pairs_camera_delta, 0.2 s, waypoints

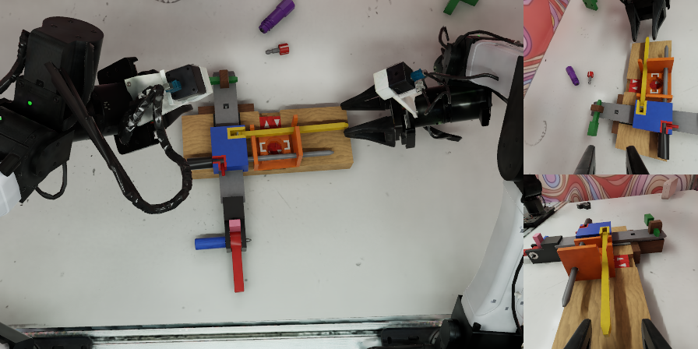R 137 -85 870, -97 14 19, -6 -93 37, 41. L -103 -95 716, 63 -21 75, 26 96 5, 23. Camera 854, 4 -31 -95

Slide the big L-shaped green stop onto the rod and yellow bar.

R: position x=+12 y=-2 z=-20 rotation rx=-7.9 ry=+6.4 rz=-2.8 grip=+27 | L: position x=+0 y=+0 z=+0
